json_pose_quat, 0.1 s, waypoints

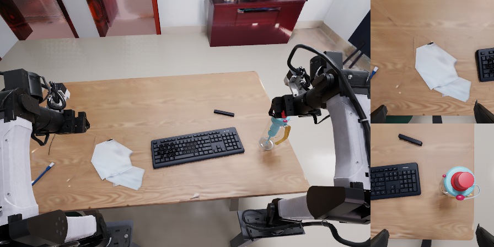R 281 -348 308, 47 3 -88, 1 -100 -3, 92. L 275 350 312, 48 -1 -88, 0 -100 1, 92. Camera -122 11 798, 61 -4 -79, -7 -100 -1
{"right": {"position": [0.281, -0.348, 0.308], "rotation": [0.014, -0.970, -0.003, -0.242], "gripper": 0.092}, "left": {"position": [0.275, 0.350, 0.312], "rotation": [0.007, 0.969, 0.001, 0.248], "gripper": 0.092}}

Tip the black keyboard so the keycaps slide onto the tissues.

{"right": {"position": [0.307, -0.304, 0.277]}, "left": {"position": [0.289, 0.293, 0.278], "rotation": [0.056, 0.972, 0.021, 0.226]}}
